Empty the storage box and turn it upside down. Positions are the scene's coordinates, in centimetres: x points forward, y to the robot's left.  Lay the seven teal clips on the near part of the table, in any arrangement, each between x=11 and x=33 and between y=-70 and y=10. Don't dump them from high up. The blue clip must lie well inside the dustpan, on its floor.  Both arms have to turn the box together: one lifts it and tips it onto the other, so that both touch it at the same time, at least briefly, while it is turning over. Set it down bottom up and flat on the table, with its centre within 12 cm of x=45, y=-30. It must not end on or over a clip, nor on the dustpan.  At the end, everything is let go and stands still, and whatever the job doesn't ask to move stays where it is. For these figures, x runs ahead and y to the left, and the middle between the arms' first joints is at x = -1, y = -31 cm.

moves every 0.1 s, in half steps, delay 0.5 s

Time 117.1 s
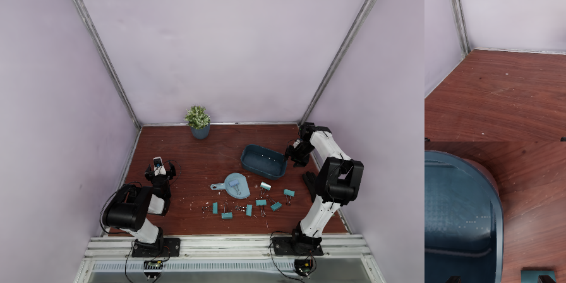C550 R601694369485599504587515454050 L426685374466509594594511533087

R492542497501502498500
R491562496
R491570499
R496562509
R497560515507502497500
R500546514
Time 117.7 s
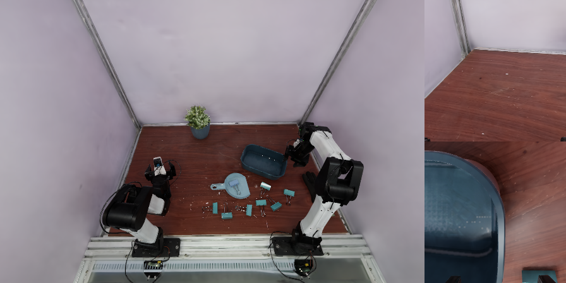C550 R601696368485599504587515453050 L426685374466509594594511533087

R502532508
R504520505
R503514502
R502514497
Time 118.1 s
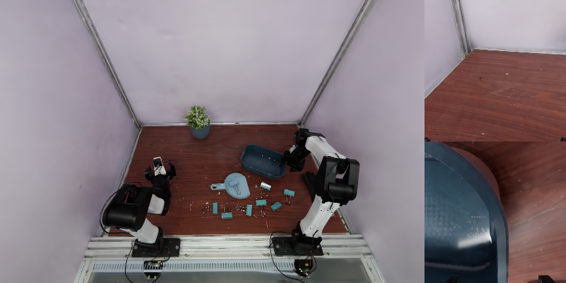C550 R599705367485599503587515453050 L426685374466509594594511533087

R503514495
R503512495
R502508497
R503506499
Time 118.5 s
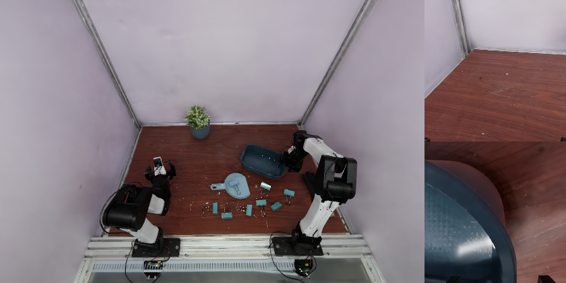C550 R599707369485599505587515453050 L426685374466509594594511533087

R501504498
hold
hold
hold
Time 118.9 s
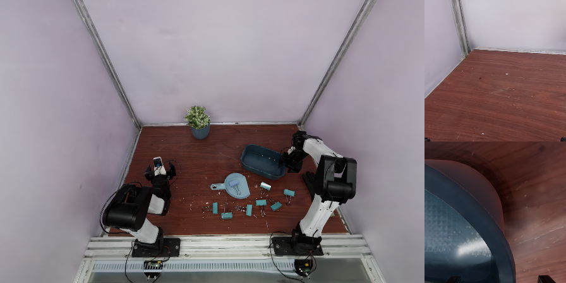C550 R598708368485599505587515453050 L426685374466509594594511533087

R501500498498500499460
R501500498498500499460
R500500500499500502467
R500498500500500500489
hold
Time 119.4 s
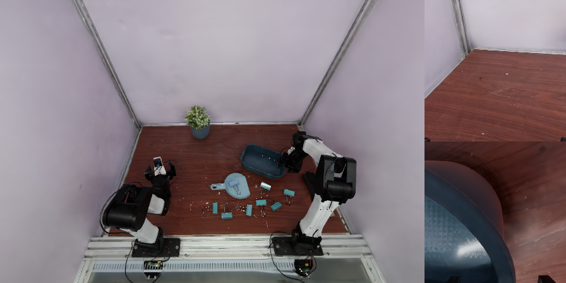C550 R598709368485599505587515453050 L426685374466509594594511533087

hold
hold
L519494503498510496500
L538486508497520491500
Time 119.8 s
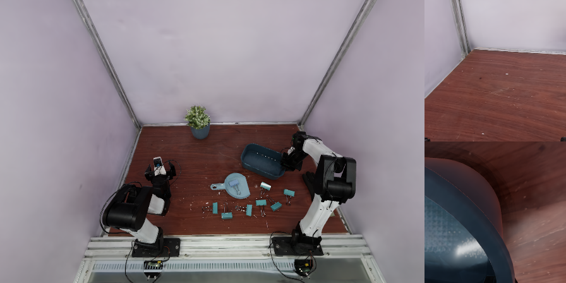C550 R599709368486599505587515452004 L426685374466509594594511533087

L559476513496530485500
L577468518493538481500
R494480516512490503497 L588474520490546479500
R490464529523482506497 L592484518486548478500
R482444545536470507497 L594492514483548479500
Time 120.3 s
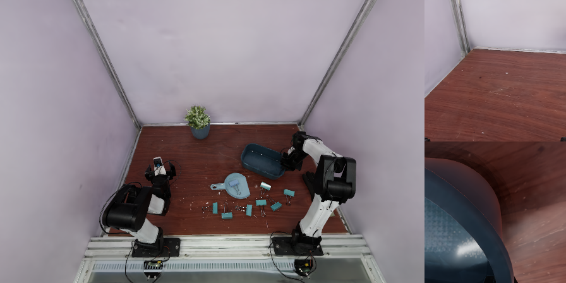C550 R599709368486599505587515452004 L427685374468510594595510531087

R474424560548462511497 L598490515483550479500
R453410589562454515497 L599482513486550478500
R432402609574448518497 L597476514487550477500
R410404628580442520497 L597472509488550475500
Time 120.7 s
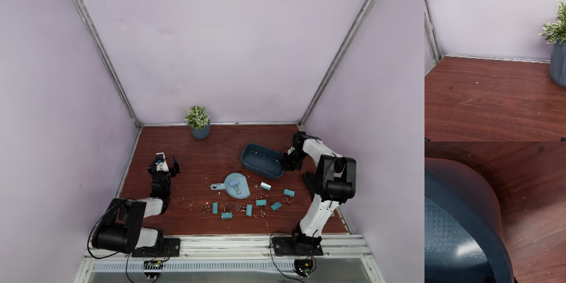C550 R599709369486599505587515454004 L437678378487511599599501513087

R392408637584438522497 L597468509489552476500
R383404643585438523497 L598468508489552476500
R377402649585438523497 L600470509488552478500
R374404649584438525497 L600476509487552477500
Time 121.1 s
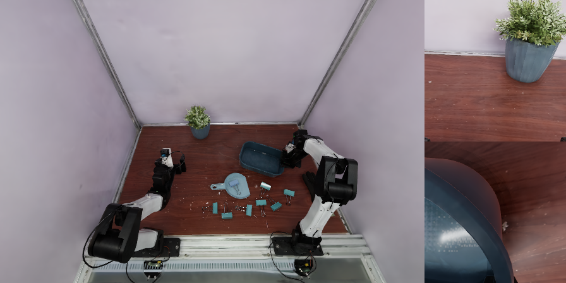C550 R595705376480596518593525472004 L450676381511517598599491491087

R369406646583438524497 L599474506487552477500
R365398638583438524497 L598472505487550477500
R361386633584438525497 L596470504488550478500
R362378620583440524497 L590470502490548479500
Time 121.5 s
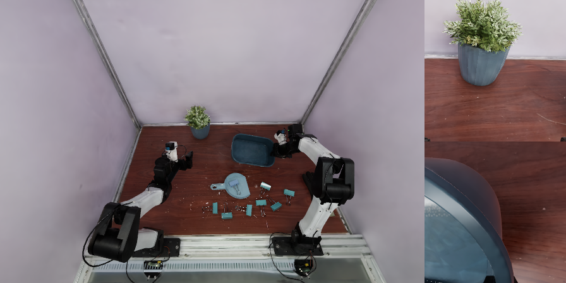C550 R581697394465585540593535508004 L464670385534518592593480469087

R369376607578442523497 L581472501490546479500
R406398569560456518497 L557482497493532486500
R445420535540470515497 L538488494494522491500
R474442509527482511497 L520492492496512495500
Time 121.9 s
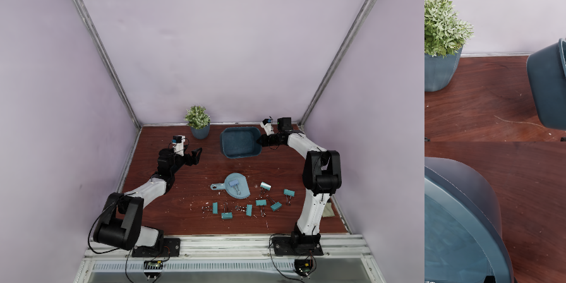C550 R562691415446567551583535543004 L478666388556517581581468450087

R484450506521488509497 L515492496498508496500
R487452508519490508497 L511492498499506497500
R490454508518490509497 L510492499
R490456508516492508497 L509494501
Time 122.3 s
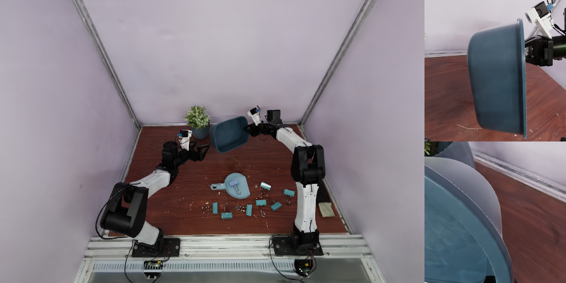C550 R547682429431550553570527566004 L487664389570515570569460440087

R491466506513494506497 L506498502
R495478504508498503497
R499490502
hold
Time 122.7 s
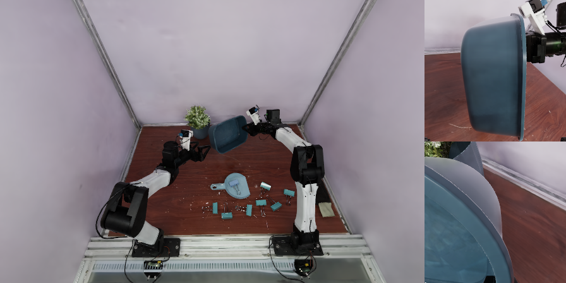C550 R545680429429547552567526569004 L488663388572514568567459438087

hold
hold
L517498511
L533496522501498503500
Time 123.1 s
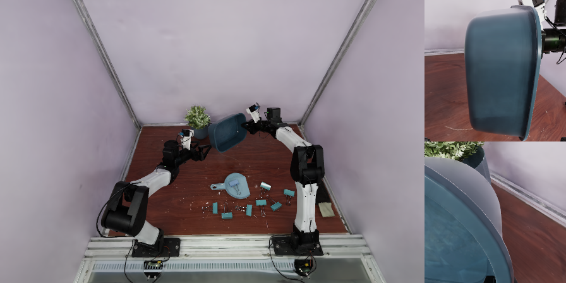C550 R544676430426541553565523573004 L489663388573514567566458437087

L546496536
L544498542502494504500
L537506546501492503500
L534510547501492503500
L532512545502492501500
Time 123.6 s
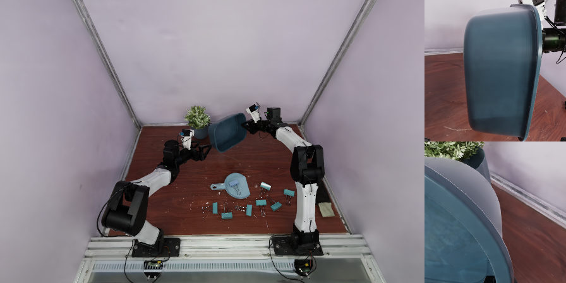C550 R544676430426541553565523573004 L492663389574514566565458436087

L532510545502492501500
L521504531502494501500
L506496521503492499500
L494492513503492499500
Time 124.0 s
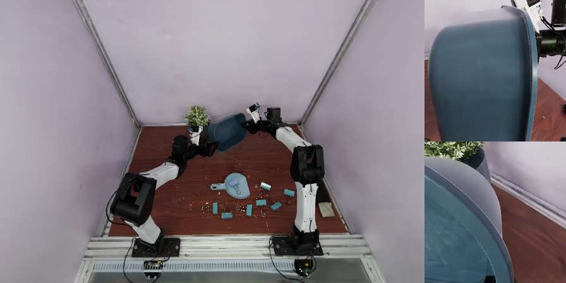C550 R544676430426541553565523573004 L500663395575515565564459435087

L492494509503494499500
L494494508503494499500
L493494507503494499500
L494494506
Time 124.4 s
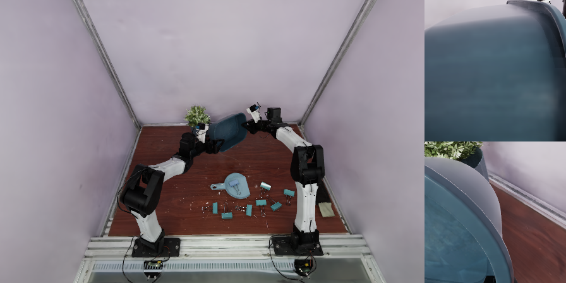C550 R545676430426542553565523572004 L505665399574516565565459436087

L497494505
L498494503
L499494502
L500496500
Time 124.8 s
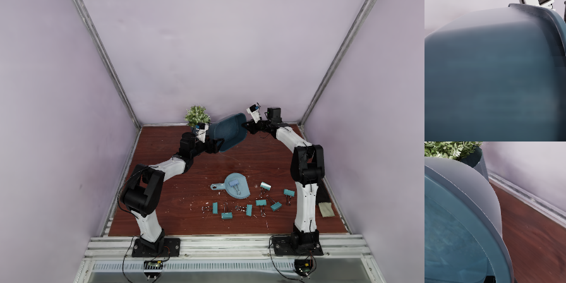C550 R545676430426542553565523572004 L505665400573516566566459437087

hold
hold
hold
hold
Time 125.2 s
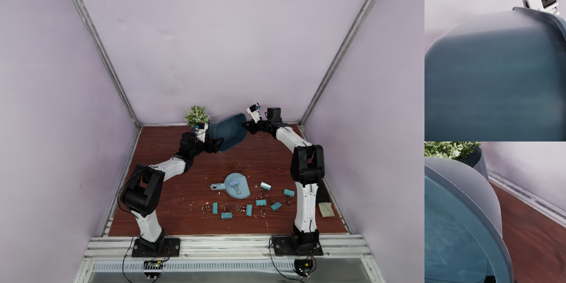C550 R545676430427542553565523572004 L504665400572515568567460438087

hold
hold
hold
L501500498500500500460
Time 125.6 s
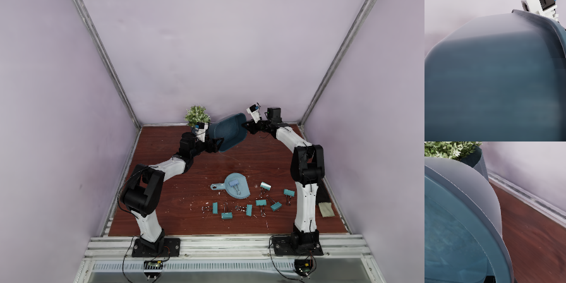C550 R545676430427542553565523572004 L504664400572515568567460437087

L501500498500500500460
L501500498500502500460
L502500497500502500460
L502500497500502500460
L502500497500502500460
L502500497
hold
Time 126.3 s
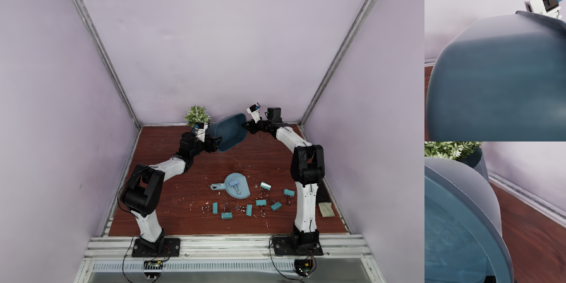C550 R545676430426542553565523572004 L504664401571515569568460438067

R500498500505500503497 L502500497505504503490
R500500500509502508497 L502500497509504508490
R500500500521504516497 L502500497519506518490
R499502502529504524497 L501502498528506526490
R497500505538504533497 L500502500538508533490
R496496507547506538497 L499500502547508538490
R494492508551506539497 L499496502548508539490
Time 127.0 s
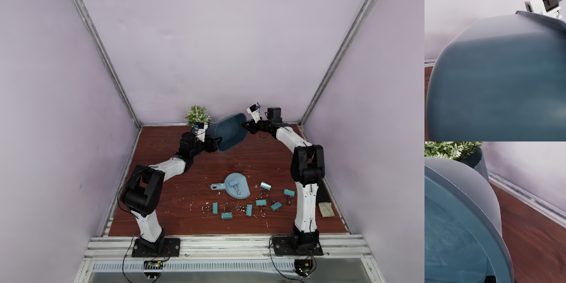C550 R545676430426541554566523572004 L504664401571515568568461438067

R494490508551506539497 L499498502550508540490
R494498508541502532497 L497502501540506534490
R495508504530502527497 L498508499529504529490
R496512502519502518497 L498512499516504520490
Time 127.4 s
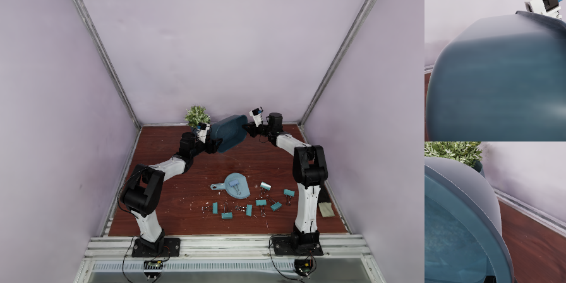C550 R546677429425524561566522572004 L505664400572515567569478431067

R497518501509502511497 L498514499507502514490
R497524501503500507497 L498518499501502510490
R496530499498500506497 L497520498497500508490
R496534499497498505497 L497522498494500508490
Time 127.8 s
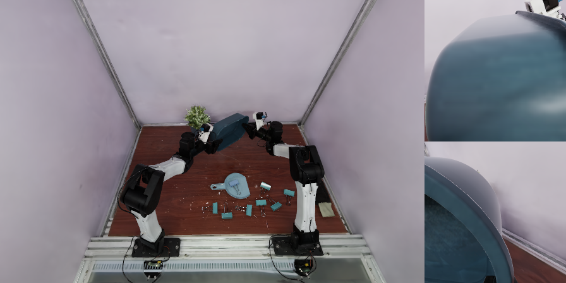C550 R545674430425499566565516574004 L505662400573511568568504426067

R494536501497498505497 L497524498494500508490
R494534501495498504497 L497524498493500507490
R497526501 L499518497494500506490
R500512500 L499512497
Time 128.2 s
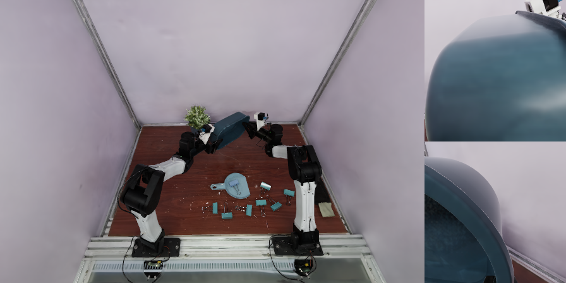C550 R546672430426493567566513574004 L506660400573508567567510426067

L499506497
L501504498
L501504498
L501504498
